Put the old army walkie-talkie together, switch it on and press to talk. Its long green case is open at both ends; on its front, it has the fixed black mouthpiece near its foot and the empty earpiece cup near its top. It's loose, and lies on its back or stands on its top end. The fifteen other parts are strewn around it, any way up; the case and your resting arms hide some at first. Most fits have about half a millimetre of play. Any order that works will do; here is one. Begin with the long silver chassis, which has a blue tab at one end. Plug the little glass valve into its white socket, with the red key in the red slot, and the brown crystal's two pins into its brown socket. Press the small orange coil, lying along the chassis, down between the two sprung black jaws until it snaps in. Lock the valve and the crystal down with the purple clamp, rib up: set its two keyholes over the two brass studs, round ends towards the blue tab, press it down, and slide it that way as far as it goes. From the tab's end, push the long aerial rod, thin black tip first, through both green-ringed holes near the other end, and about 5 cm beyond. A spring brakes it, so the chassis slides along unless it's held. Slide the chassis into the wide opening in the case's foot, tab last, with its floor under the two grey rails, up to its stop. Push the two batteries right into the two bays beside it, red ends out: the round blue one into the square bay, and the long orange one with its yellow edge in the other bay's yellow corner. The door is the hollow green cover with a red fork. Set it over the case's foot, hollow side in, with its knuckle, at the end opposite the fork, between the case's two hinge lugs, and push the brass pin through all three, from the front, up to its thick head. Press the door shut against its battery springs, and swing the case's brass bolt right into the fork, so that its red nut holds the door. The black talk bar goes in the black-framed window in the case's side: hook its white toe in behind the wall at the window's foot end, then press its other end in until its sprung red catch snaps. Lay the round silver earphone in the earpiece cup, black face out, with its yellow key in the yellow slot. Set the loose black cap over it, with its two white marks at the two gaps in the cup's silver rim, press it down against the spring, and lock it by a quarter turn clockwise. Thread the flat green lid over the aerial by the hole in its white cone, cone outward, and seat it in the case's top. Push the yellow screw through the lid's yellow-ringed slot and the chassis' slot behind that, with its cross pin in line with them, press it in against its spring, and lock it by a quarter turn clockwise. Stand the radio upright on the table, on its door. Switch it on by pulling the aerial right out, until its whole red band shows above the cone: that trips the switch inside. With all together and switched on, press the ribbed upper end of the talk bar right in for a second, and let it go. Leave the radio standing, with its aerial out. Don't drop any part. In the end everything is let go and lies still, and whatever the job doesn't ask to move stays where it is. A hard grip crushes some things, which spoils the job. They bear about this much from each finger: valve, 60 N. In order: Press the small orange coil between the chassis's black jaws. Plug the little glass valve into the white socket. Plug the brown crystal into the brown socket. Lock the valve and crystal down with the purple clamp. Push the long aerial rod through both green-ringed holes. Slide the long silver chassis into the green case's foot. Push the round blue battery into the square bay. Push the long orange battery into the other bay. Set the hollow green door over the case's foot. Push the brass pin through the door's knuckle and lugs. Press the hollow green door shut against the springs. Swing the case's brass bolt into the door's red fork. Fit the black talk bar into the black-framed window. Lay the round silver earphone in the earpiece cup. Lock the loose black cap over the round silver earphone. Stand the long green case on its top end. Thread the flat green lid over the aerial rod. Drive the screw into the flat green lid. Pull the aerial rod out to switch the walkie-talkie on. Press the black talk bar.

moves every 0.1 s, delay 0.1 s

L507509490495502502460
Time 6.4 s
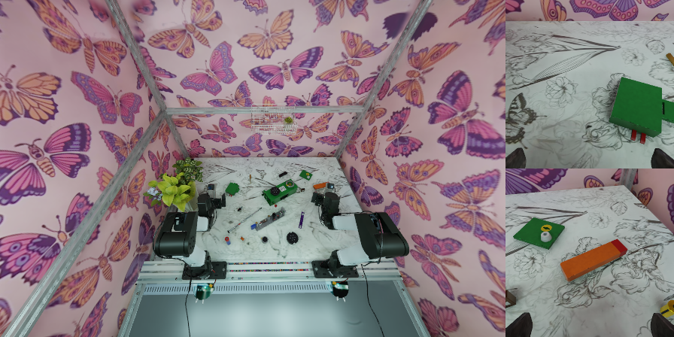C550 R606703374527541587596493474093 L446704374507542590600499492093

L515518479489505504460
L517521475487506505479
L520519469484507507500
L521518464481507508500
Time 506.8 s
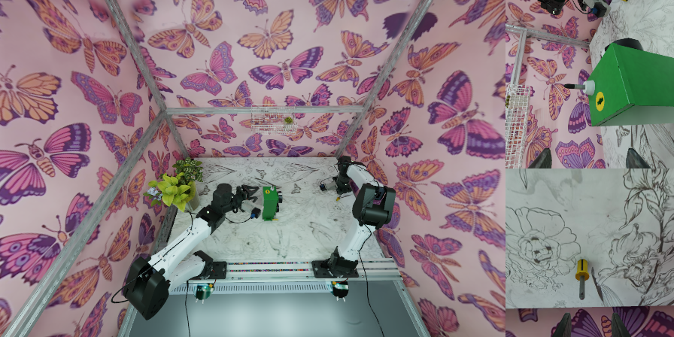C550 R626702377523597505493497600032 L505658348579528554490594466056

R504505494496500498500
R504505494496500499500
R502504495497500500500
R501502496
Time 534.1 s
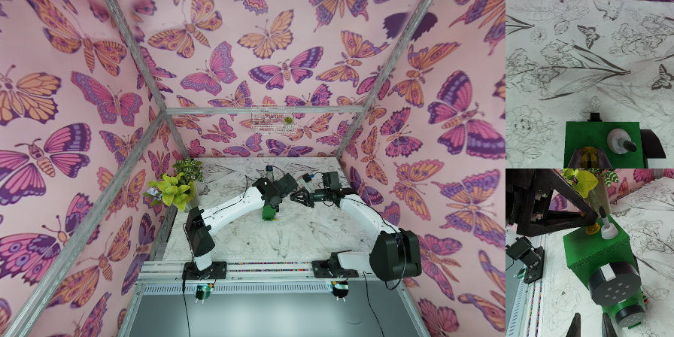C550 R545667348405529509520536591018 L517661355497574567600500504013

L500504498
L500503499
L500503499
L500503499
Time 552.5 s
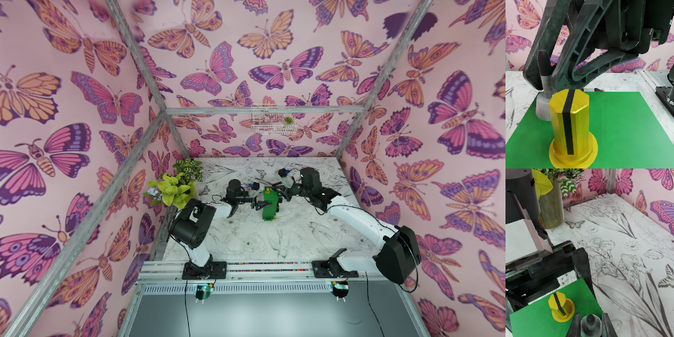C550 R524661359419541541545500589018 L522674352600507506506501400072

R499494502
R499495502
R500496501
R500496501
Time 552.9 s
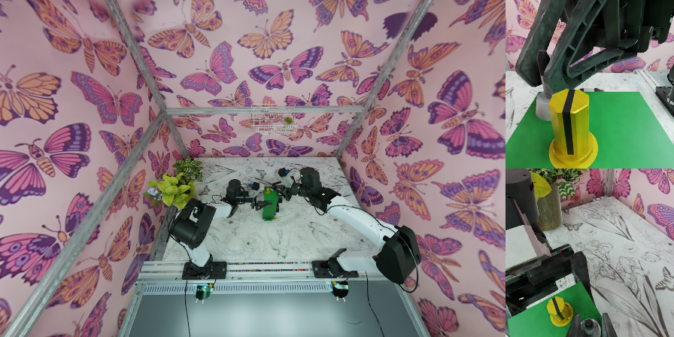C550 R523660360419540542546499589018 L522674352600507506506501400072

R500497500
hold
hold
hold
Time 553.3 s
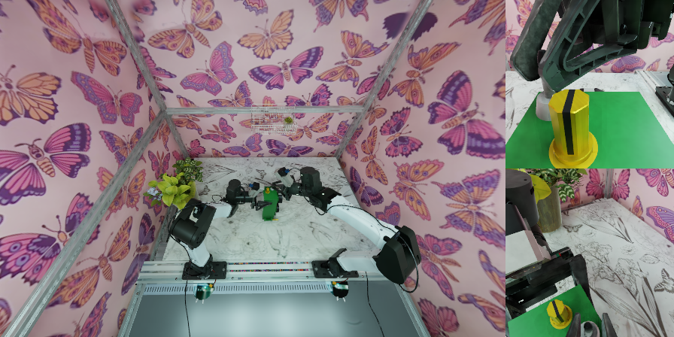C550 R523659360419540543546499589018 L522674352600507506506501400072

hold
R500500499499500500492
R500500499500500500492
R500500499500500500489
R500500499500500500491
R501500500500500500494
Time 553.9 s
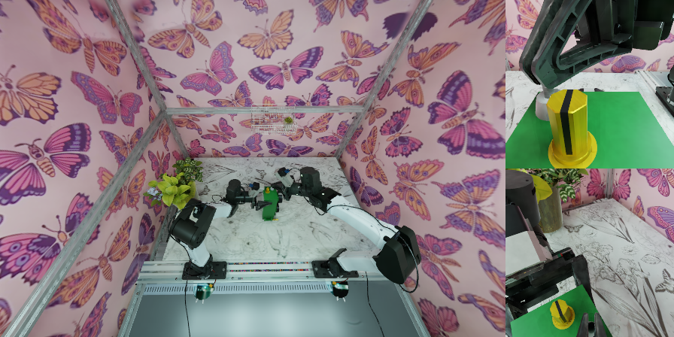C550 R523659360419540542546499589006 L522674352600507506506501400072

R501500500500500500495
R501500500500500500495
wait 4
R501496500
R500491500
R500484499
R500477499
R500472499
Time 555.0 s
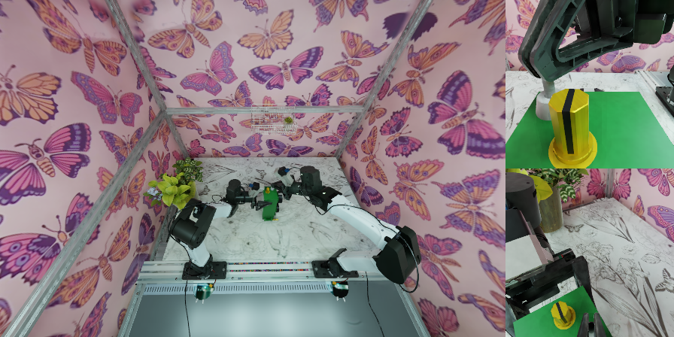C550 R523657360419541542546500589006 L522674352600507506506501400072

R500469499
R500467498
R501466498
R501467498
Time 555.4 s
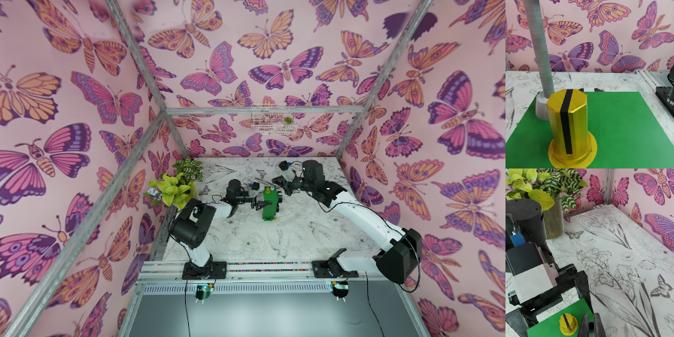C550 R523646360419540542546499589005 L522674352600507506506501400072

R501469498
R500471499
R499474500
R499477500
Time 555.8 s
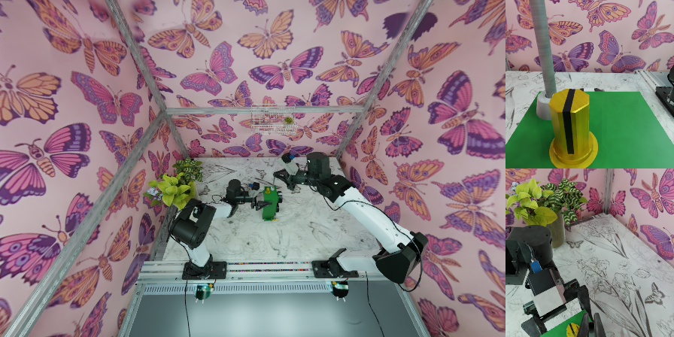C550 R523635359418538543546499589005 L522674352600507506506501400072

R499477500
R499479499
R499481499
R499487500
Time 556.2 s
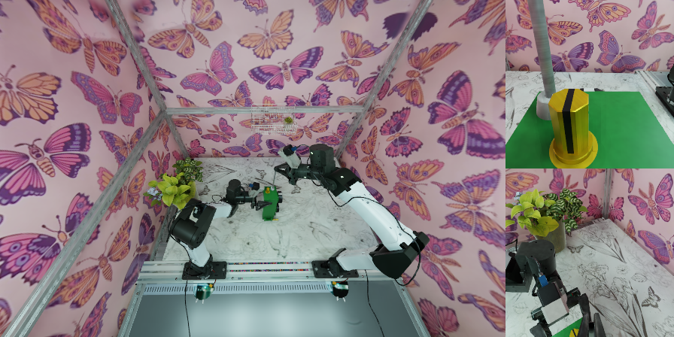C550 R523627359418538543547499589005 L522674352600507506506501400072

R499490500
R499493500
R499493499
R499493499
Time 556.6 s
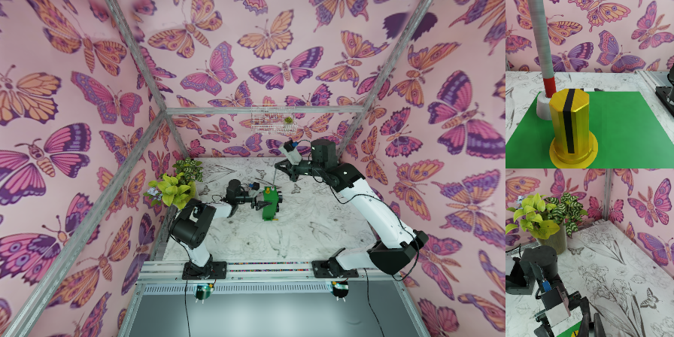C550 R523622360419539543546499589005 L522674352600507505505501400072

R499492499
R500493499
R500493498
R501493497
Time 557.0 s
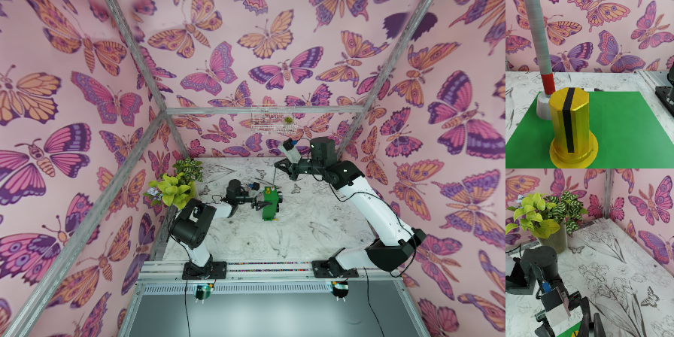C550 R523622360419541542546500589005 L522674352600507505505501400072

R500493497
R500493497
R500493498
R500493498
R500493498
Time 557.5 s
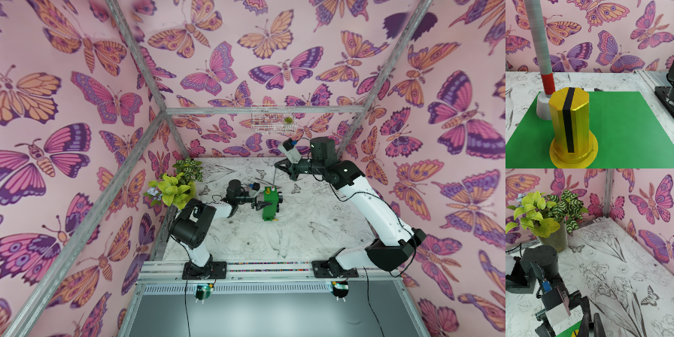C550 R523622360419542542546500589005 L522674352600507505505501400072

R500493499
R499493499
R499493499
R499494500
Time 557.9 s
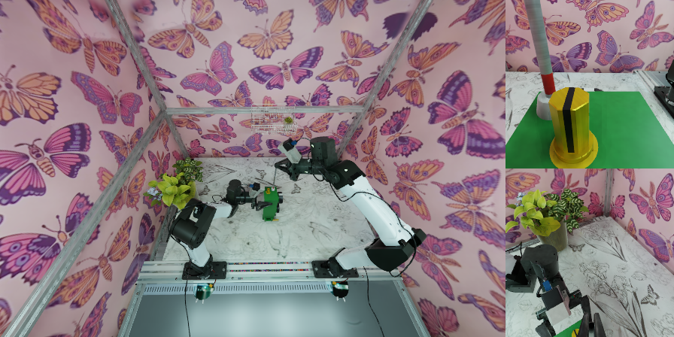C550 R523622360419542542546500589005 L522674352600507505505502400072

R499494500
R499494500
R499494500
R499494500
R499494500
R499494500
R499494500
R499494500
R501496501501500501521 L499501499
R502499502500500500521 L499501498500501500500
R501501502499500499516
R503520502494501496500
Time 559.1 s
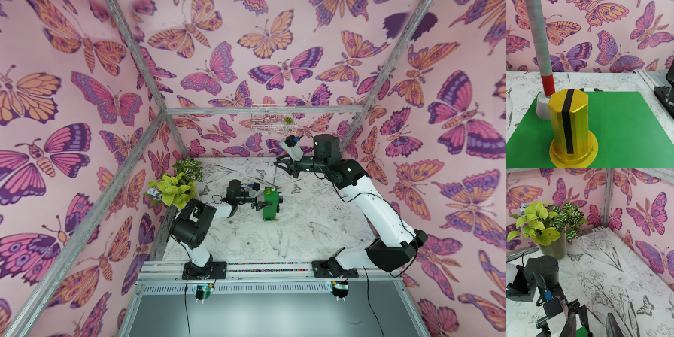C550 R523613359417533544545495589025 L522674352600507505505501400072

R502535503490501493500
R502541505488502492500
R512536498488502491500 L500501499501501500521
R523531493488502491500 L500501498501501500521
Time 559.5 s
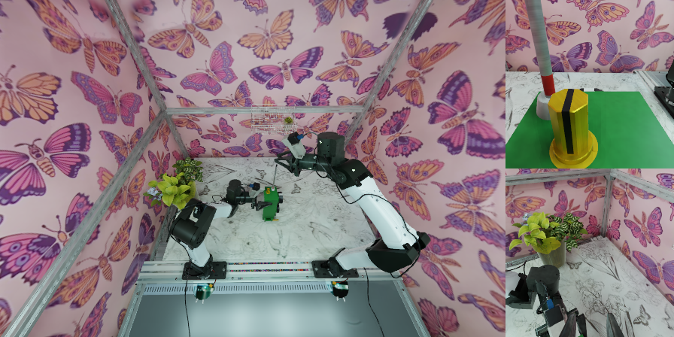C550 R523611359416531544545494589025 L522674352600507505505501400079

R532524486488501492500 L500501498501501500513
R535518483490501492500 L501501497
R526518484490499493500 L501501497
R520519485490499493500 L501501498
